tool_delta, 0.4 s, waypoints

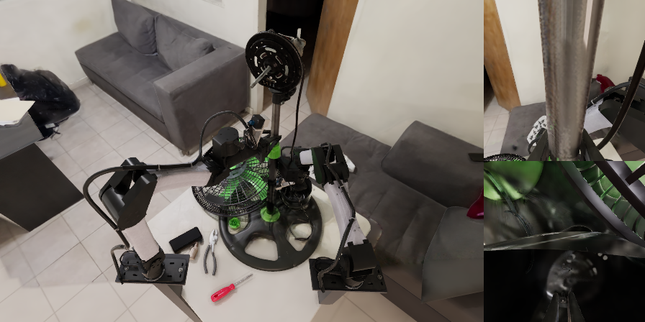R 224 1090 698, -11 99 -2, -20 -1 98, 7. L 91 600 591, 84 2 54, 54 0 -84, 26. Camera 1200, -2 78 63, 100 3 0

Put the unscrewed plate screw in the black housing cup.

R493493517504499499497 L500500500500500500497
